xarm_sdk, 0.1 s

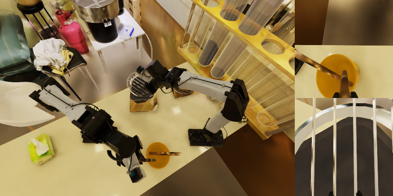R 233 45 177, 31 47 -82, 83 -56 -1, 23. L -157 53 269, -34 -57 -75, -56 76 -33, 13. Camera -192 38 858, 46 0 -89, 2 -100 1
right.set_servo_cartesian([233.3, 44.7, 177.2, -179.4, -34.6, 55.7])
right.set_gripper_position(203)
left.set_servo_cartesian([-157.4, 52.5, 268.9, -156.3, -35.1, -158.1])
left.set_gripper_position(117)

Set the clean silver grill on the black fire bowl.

right.set_servo_cartesian([231.5, 42.8, 162.4, -179.4, -34.2, 56.0])
right.set_gripper_position(0)
left.set_servo_cartesian([-160.7, 44.1, 252.5, -153.4, -37.5, -158.7])
left.set_gripper_position(0)
